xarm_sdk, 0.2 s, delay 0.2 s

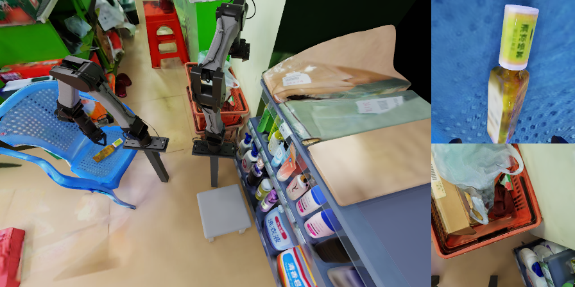R 275 -215 306, 48 -1 -88, 1 -100 2, 92. L 14 432 -41, -5 -7 -100, -52 -85 9, 65. Camera -498 -226 786, 56 6 -83, 10 -99 0
right.set_servo_cartesian([275.5, -215.0, 306.0, 178.6, -28.5, 1.2])
right.set_gripper_position(850)
left.set_servo_cartesian([13.9, 431.6, -40.6, 174.9, 0.3, -31.4])
left.set_gripper_position(599)

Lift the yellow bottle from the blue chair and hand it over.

left.set_servo_cartesian([6.7, 425.9, -55.3, 172.4, 1.5, -32.0])
left.set_gripper_position(591)
